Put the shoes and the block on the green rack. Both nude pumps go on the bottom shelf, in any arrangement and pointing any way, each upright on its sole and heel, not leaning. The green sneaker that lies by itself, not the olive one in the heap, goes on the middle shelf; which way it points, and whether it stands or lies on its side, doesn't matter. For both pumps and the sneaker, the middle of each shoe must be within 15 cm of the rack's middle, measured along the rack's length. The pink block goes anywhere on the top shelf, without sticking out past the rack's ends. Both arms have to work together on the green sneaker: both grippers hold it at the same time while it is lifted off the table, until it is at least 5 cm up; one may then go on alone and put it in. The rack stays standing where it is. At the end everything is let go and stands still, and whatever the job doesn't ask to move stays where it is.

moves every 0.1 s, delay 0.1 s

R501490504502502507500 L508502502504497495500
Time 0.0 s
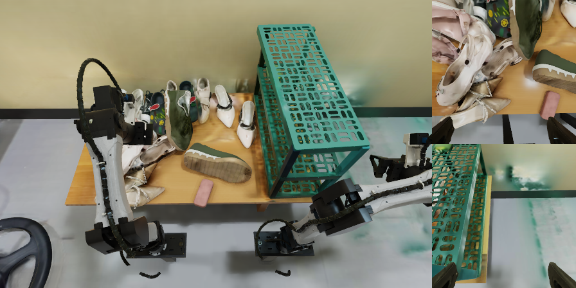C558 R631662342501555584600499499093 L440665361503589546600497499093

R501480508503504513500 L517503504508493489500
R504459514505507520500 L527514504510489481500
R503443519507510525500 L535518506513486475500
R481428525509512524500 L539524508513484472500
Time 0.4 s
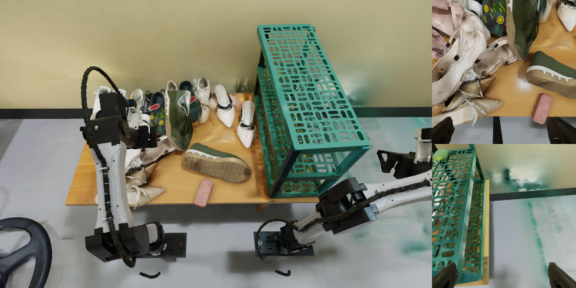C558 R635654343502554584600506493093 L444671360508588547599488506093

R457422526510514523500 L540525511513483470500
R437434526508514522500 L540524513513483469500
R430443524507515517500 L538522514513483468500
R425455520504515514500 L538520515513483467500
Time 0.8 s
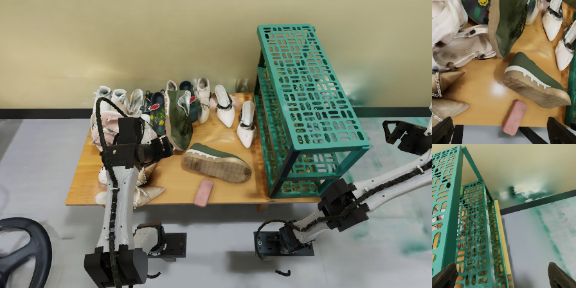C558 R624633352503548588596523484093 L457685358522581554591463520093

R429465517503516512500 L537518515513484466500
R435472516502517511500 L536517514513485466500
R439478515502518511500 L535515514514485465500
R446478513503518509500 L531513514514485465500
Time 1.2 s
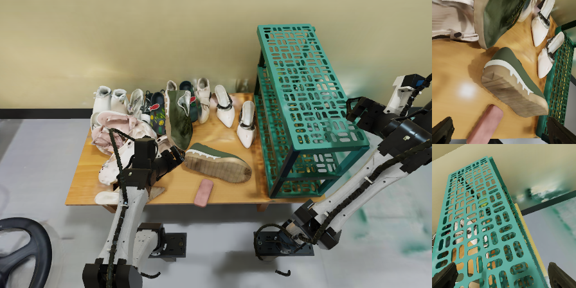C558 R594622359503547588593532480093 L468699358535570562572438531093

R452477510504519508500 L527511514514485465500
R460488514500520507500 L521509513514486466500
R463498519496521506500 L518508511513487466500
R461503519496522505500 L510508510511488469500
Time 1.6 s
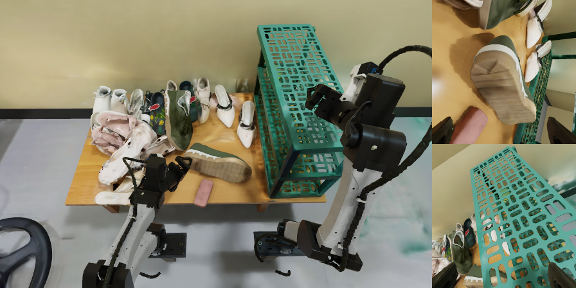C558 R569618363500549587590539479093 L475713357543557570546419537093

R457505515497523504500 L505508509509489472500
R451512513497525504500 L504503513507492481500
R447516512498526504500 L504501514505496489500
R451529509498528503500 L504488515508498494500
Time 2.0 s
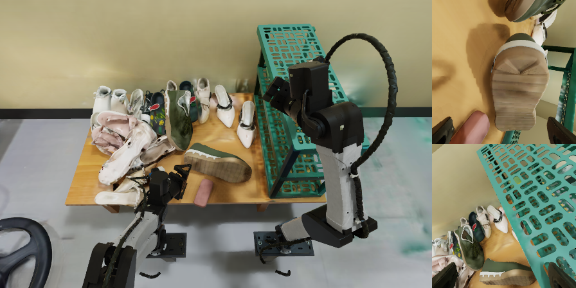C558 R544623370503557582587539470093 L477724357546549574524413543093

R454542509497529503500 L503483512509499496500
R464558509494530503500 L502481509509500497500
R468567509493530504500 L501487506507500498500
R475576505490529505500 L501489504505500498500
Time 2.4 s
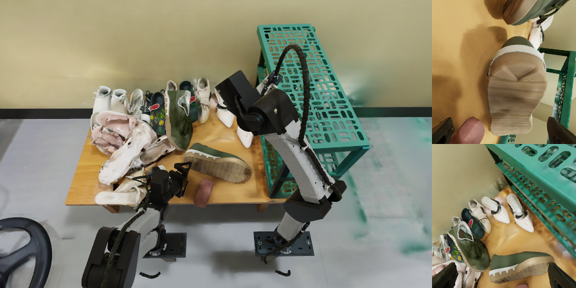C558 R524640373517566573579536450093 L477723359546546576521411542093

R477579502489527506500 L502491504505500498500
R483581500488527505500 L501493502503500499500
R485583500486527505500 L501496501
R488585501483528505500
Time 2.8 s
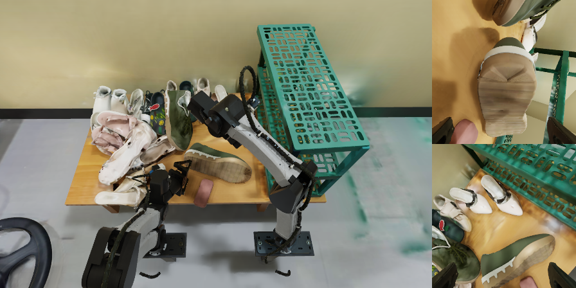C558 R517667375533577555562527426093 L477721360547543578520410538093

R492587501480528504500
R496581503480526504500
R501574504480524504500
R505561501481519503500
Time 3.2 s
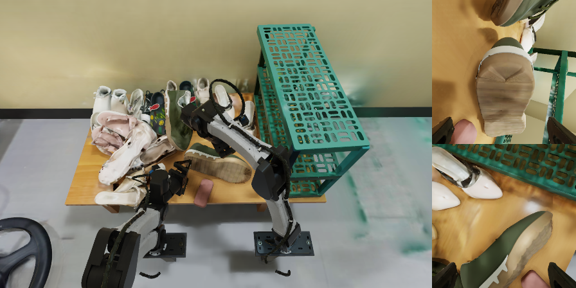C558 R514694377541587528541510409093 L477721360547542578519409538093

R507552498482515501500
R508535496487510500500
R509522495491507498500
R508510495495504498500
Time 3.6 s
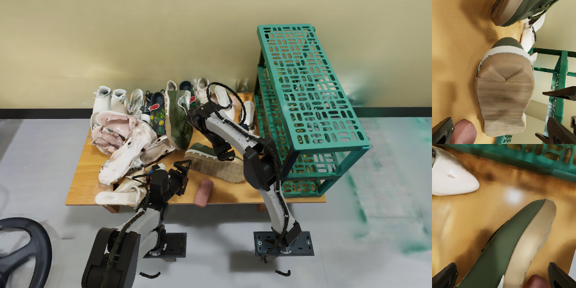C558 R516710377541591507527496404093 L477721360547542578519409538093

R507506495496503497500
R507505495497502496500
R507504496497501496500
R508504497497501496500
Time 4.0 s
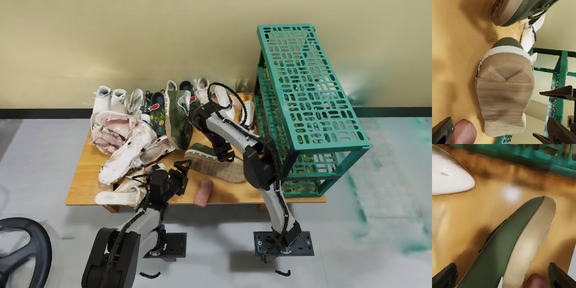C558 R516711377540592505525494403093 L477721360547542578519409538093

R507504497497501496500
R507504497497501496500
R507502496498501496500
R505500497499500497500
R504498498
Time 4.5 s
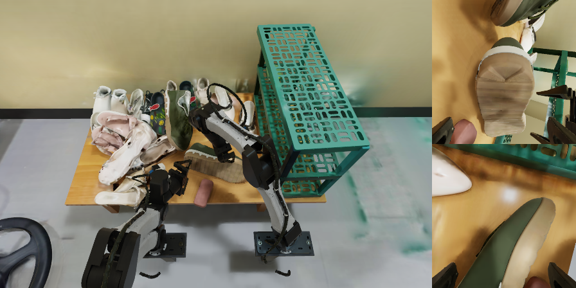C558 R516713377542591503524492403093 L477721360547542578519409538093

R503497499
R503497499
R503497499
R502497499
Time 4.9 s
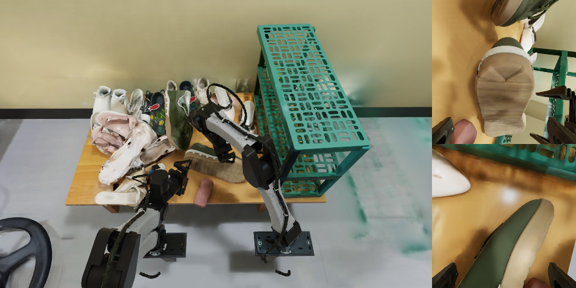C558 R517713376542591503524492403093 L477721360547542578519409538093

R502497499
R501497498
R501497498
R501498498
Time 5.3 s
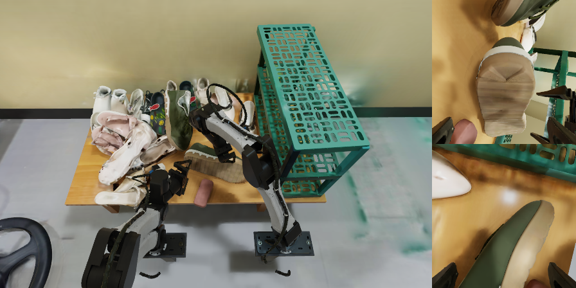C558 R517713377543590503524492403093 L477721360547543578519410538093

R501498498
R501498498
R501498498
R501498498
R502503496498502502500 L505493510505501498500
R504509495496504504500 L510486519509502497500
R507516492493506504500 L512486526510502497500
R507520492492507505500 L513486530510501497500
R506523492491508506500 L512481534512500497500
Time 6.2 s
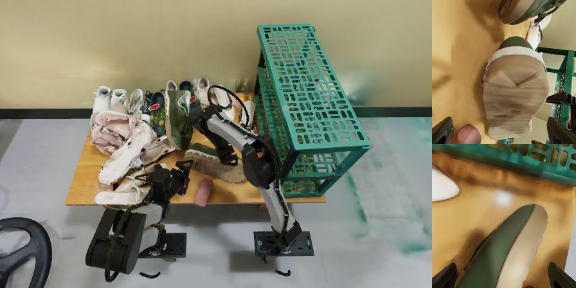C558 R521716374545589496521485403093 L479725362548544576520411540093

R505526492491508505500 L511482536513499497500
R503528494491509505500 L510487533511499497500
R503531495490509505500 L511491531509499497500
R502532497491508504500 L509494524506500498500
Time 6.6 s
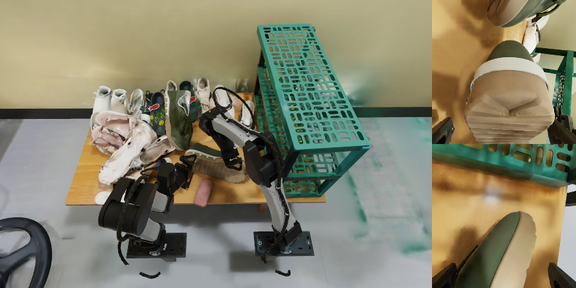C558 R526721370544588483513475404093 L482726369549542577520409537093

R501531497492507503500 L507499518504500498500
R497524499495505504500 L504499512503499499500
R494518501498503504500 L503498508503499499500
R492515502499502504500 L502493508504499499500
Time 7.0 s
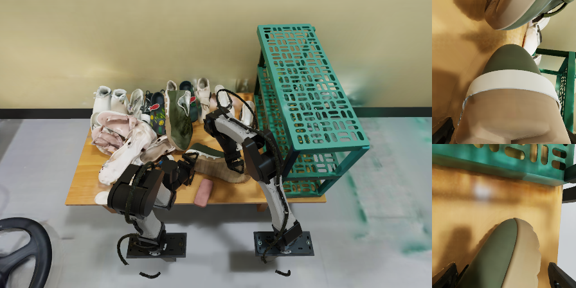C558 R528726369543586474508468406093 L484728373549541577519409537093

R492515502499502504500 L501493508503499499500
R492515502499502504500 L501495507
R492515502499502504500 L501495507
R492514503500502504500 L501496506
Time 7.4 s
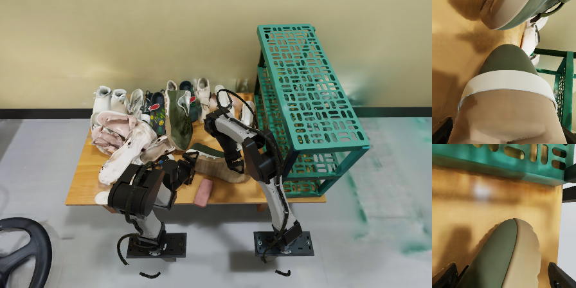C558 R528726369543586474507468406093 L484727374549540577519408536093

R493511503500501504500 L501497504
R494506503501500503500 L501498502
R496503502
R499501502
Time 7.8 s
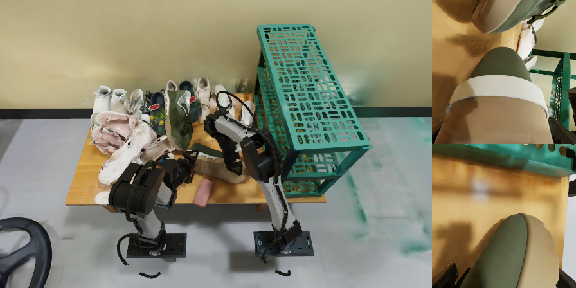C558 R527729369540587472506467406093 L484726375549539578518408534093

R500500502
R501499502
R501498501
R501498501
R501498501
R501498501
R502498501
R502499501
R502498501
R501498501501500500460 L500500500500500500460
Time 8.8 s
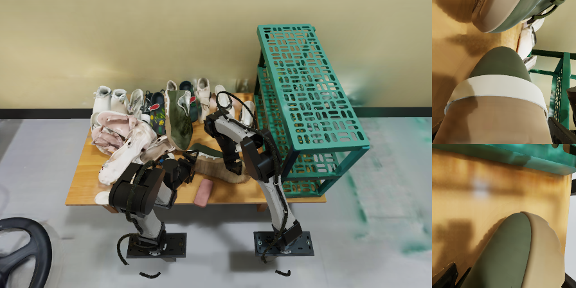C558 R526730369539588472507467406093 L484726375549538578518408534093

R501498501501500500460 L500500500500500500460
R498499501500498501460 L500498501501500500460
R498500502500496501460 L500498501501500500460
R498500502500496501460 L500498501501500500460
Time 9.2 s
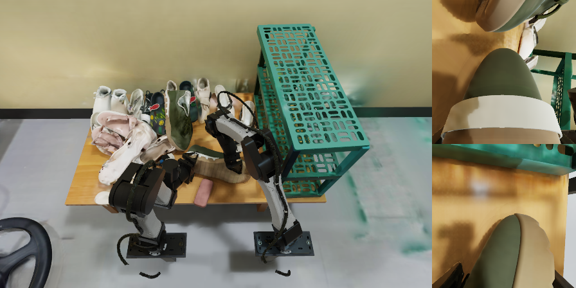C558 R527730369539587471503467406082 L484727375549539578518408535079

R498500502500496501460 L500498501
R498500502500496501490 L500498501
R498500502500496501490 L500498501
R498500502500496501490 L500498501
R498500502500496501490 L500498501
R498500502500496501490 L500498501
R498500502500496501490 L500498501
R498500502500496501490
R498500502500496501490 L500498501
R498500502500496501490 L500498501
R498500502500496501490
R498500502500496501490
R498500502500496501490
R498500502500496501490
R499487504505494501490 L498491496503499501490
R499473506509492501490 L496484492504497501490
R499460504513490501490 L495471488508495502490
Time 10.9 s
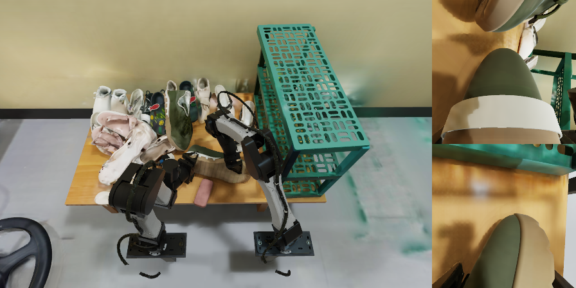C558 R527729369539588472503468405081 L484726374548539578518408534079

R500448502515488501460 L494462487510493502490
R500443499516488501460 L496459486511493502490
R500444498515489501460 L497461485510494502490
R501461496509491500490 L499470489507495501490
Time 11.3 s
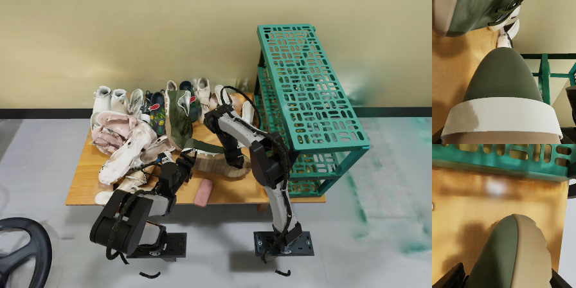C558 R527716371538592489510484402079 L483711372542527587520404520079

R501477495504493499490 L502479493504497499490
R501489495500494498490 L503492497
R501493496499495498490 L503497499
R501493496499495498490 L502497499
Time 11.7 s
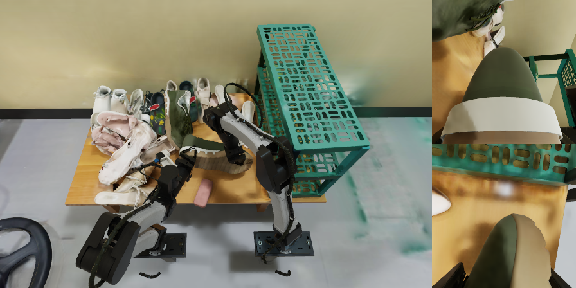C558 R527710371537593495513490401078 L483705370538521590521403514079

R501493495499495498490 L503497499
R501493495499495498490 L503497499
R501493496499495498490 L503497499
R501493496499495498490 L503497500
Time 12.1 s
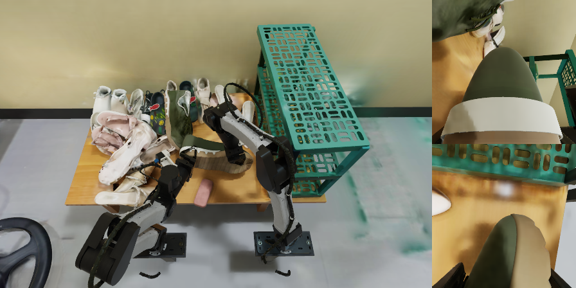C558 R527710371537593495513490401078 L483704370538521590521403514079

R501493496499495498490 L502498500
R501494496499496499490 L502498501
R501494496499496499490 L502498501
R500495496499496499490 L502498501
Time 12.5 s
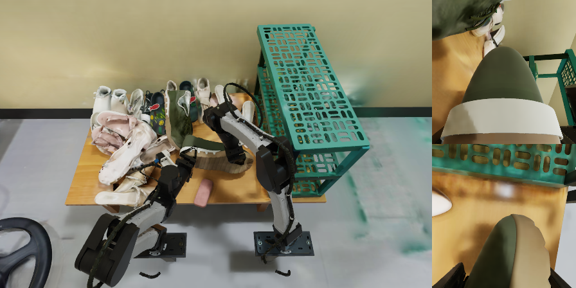C558 R527710371538592496513490401078 L483704370538521590520403514079

R500496495498497499490
R499496494498497500490
R498497494497498500490
R498498493497498501490 L499500502
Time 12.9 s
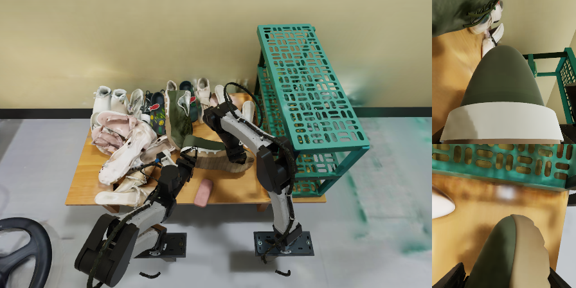C558 R528709372539592498515492401078 L484704369540521589520403514079

R497498493497498501490 L498500502
R497498492497499501490 L498500502
R497498492497499501517 L498500502
R497498492496499501517 L499501502
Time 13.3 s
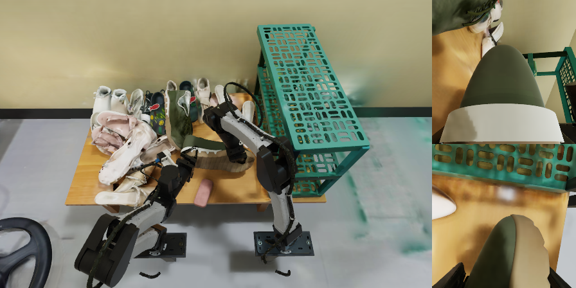C558 R528709372540592499516492402078 L484704369540521589519403514079

R492485492500498504515 L499501502
R490475498505504509500 L498497502
R486459500510504512500 L498494503
R482448502514504514500 L498494502
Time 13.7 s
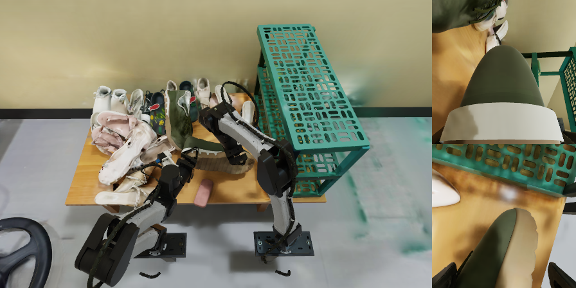C558 R524703370539592505528493404093 L485705369541524588520403517079

R486437502520498511500 L498495502502499500490
R492431500524494508500 L499498501
R502425498525489503500 L502485504501499498490
R509419500526488501500 L505473508500499497490
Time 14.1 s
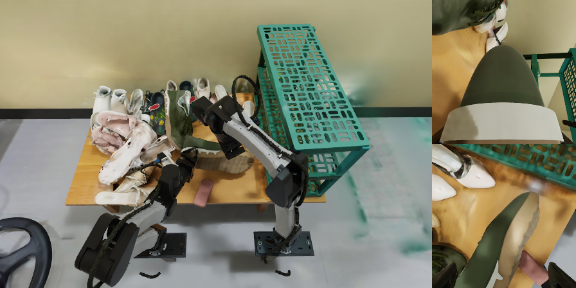C558 R516681369523592531543519412093 L484705369539524589520404517079

R520418505525489502500 L507454515499497495490
R528420506522491501500 L508443518497496495490
R539424504520494502500 L510448520492496496490
R544426502520497503500 L510459521487496499490
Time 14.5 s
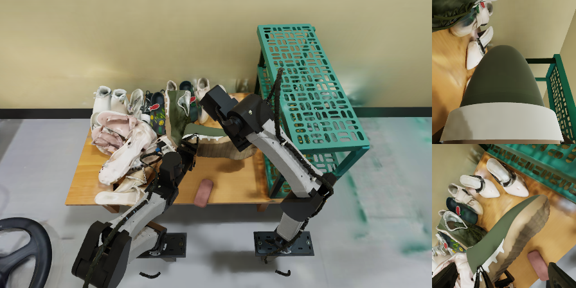C558 R518651366509579560559545432093 L487688376538519591514402515079

R550430497520499504500 L511470518485496500490
R552432494521501505500 L512478516485497501490
R556447488518502504500 L510485507489498501490
R557461485515502503500 L508487502493499501490
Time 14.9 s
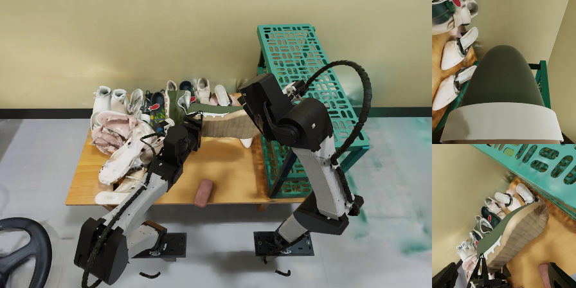C558 R533625361500561579562562452093 L491670385535524591510403522079

R562475484511505502500 L504496498496500501490
R561480487511506503500 L501502498497500501490
R555485494510508504500 L500505498
R547486500510509504500 L500504498
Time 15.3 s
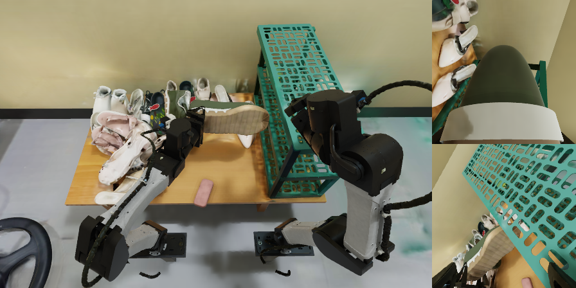C558 R556619349508554583565561454093 L493667385535526590510404525079

R538482507513508505500 L501502498
R533481516513507504500 L501501499
R532481520515507503500
R534478520517507501500
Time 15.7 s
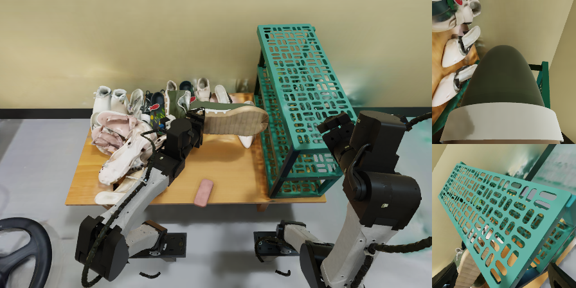C558 R577622337527556578556556440093 L492668385534528590510404526079

R541479519519508500500
R549479517520510498500
R554482518520510497500
R556483518520509496500
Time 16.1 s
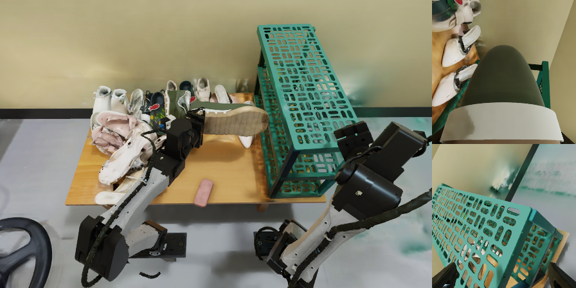C558 R589627332541556572544557430093 L493668385534528590510404526079

R550484518518508497500
R545485515516508497500
R535479515516505496500
R529475515515504495500
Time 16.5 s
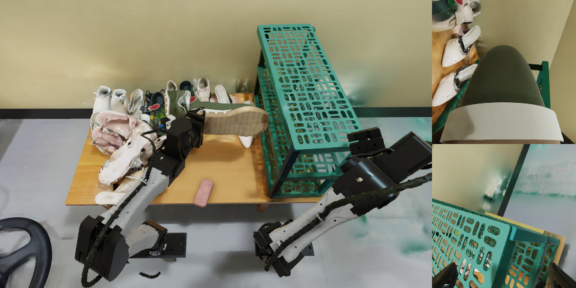C558 R598632332545557569535559428093 L493668385534528590510404526079

R526471515515503494500
R525471515515503494500
R525472514515503495500
R524472514515503495500
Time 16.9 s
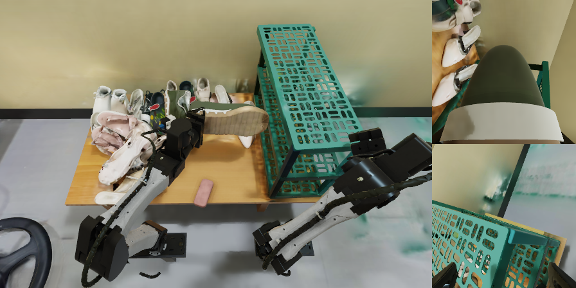C558 R599632332546556569536560428093 L493668385534528590510404526079

R523474514513503496500
R520477513511502495500
R517480510509502495500
R513481506507502493500
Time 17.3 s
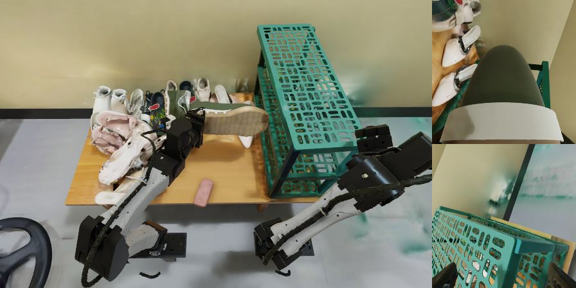C558 R602630335546552572533565432093 L493668385534528590510404526079

R509483503505501493500
R506487502504501494500
R504491501502501495500
R502494501501500496500
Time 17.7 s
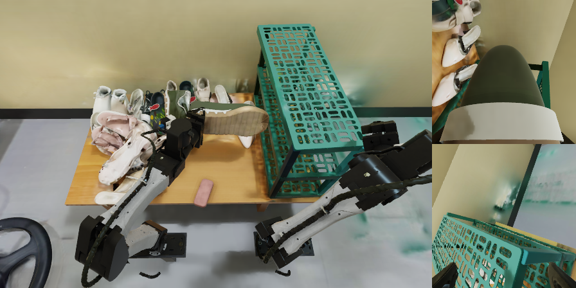C558 R605626336548546574535568435093 L493668385534528590510404526079

R500498500
hold
R500501498
R500502498
